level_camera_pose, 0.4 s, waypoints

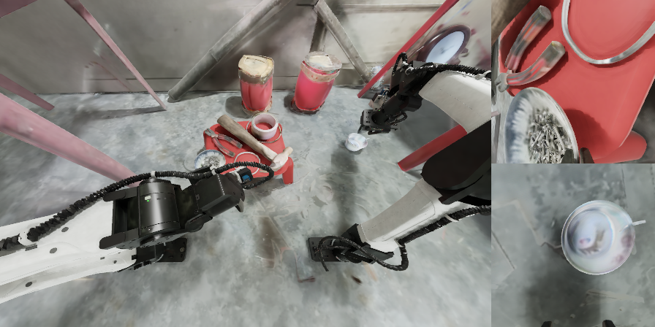R 472 426 367, 19 96 19, 95 -13 -28, 32. L -91 382 166, 6 67 74, 33 69 -65, 5. Camera 564, -1 88 47, 100 1 0
R618607342519596519595487472032 L477596292506567574533569435005

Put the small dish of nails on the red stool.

R621608344520596519595485474032 L481594292513565575537567435000
